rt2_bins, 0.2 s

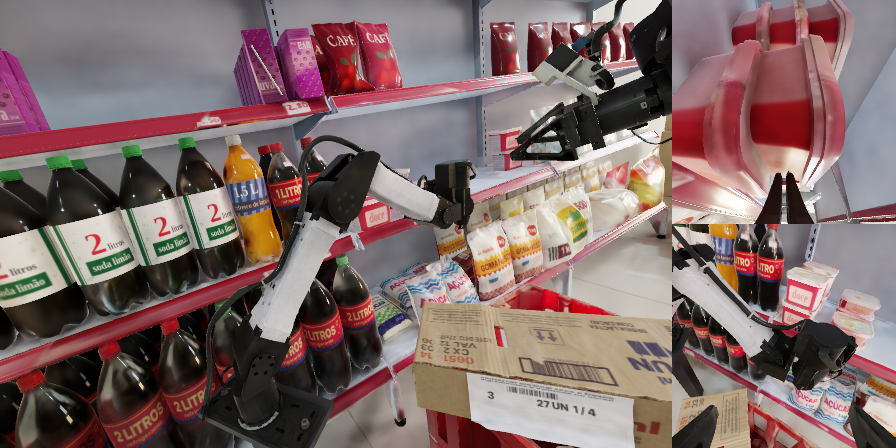R 338 -87 752, 22 93 -28, 97 -18 14, 91. L 577 110 626, 87 50 -1, 3 -2 100, 2. Camera -210 -28 813, 83 48 -28, 45 -88 -19

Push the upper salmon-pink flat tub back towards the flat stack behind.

0 128 128 128 128 128 128 0 127 126 128 128 128 127 249
